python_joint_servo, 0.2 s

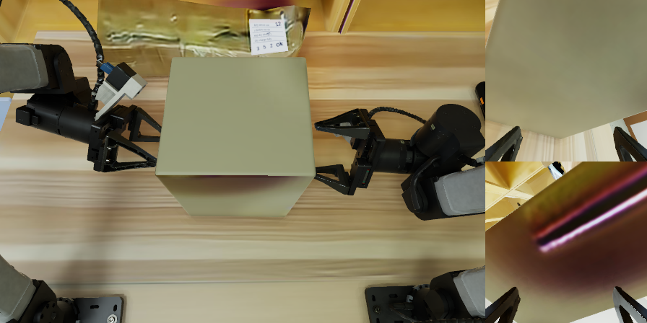R joints 4 101 17 75 -79 111, 249 -125 125, 12 99 -3, -49 3 -87, 92. L joints -2 117 72 -86 71 92, 262 141 126, -26 -94 -25, -77 4 64, 93. Camera 53 11 558, 38 -2 -92, -3 -100 1
right.servo_j([0.076, 1.763, 0.303, 1.305, -1.372, 1.936])
right.gripper.move(0.092)
left.servo_j([-0.037, 2.043, 1.249, -1.507, 1.237, 1.607])
left.gripper.move(0.093)

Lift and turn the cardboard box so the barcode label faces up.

right.servo_j([0.080, 1.769, 0.304, 1.314, -1.375, 1.941])
right.gripper.move(0.093)
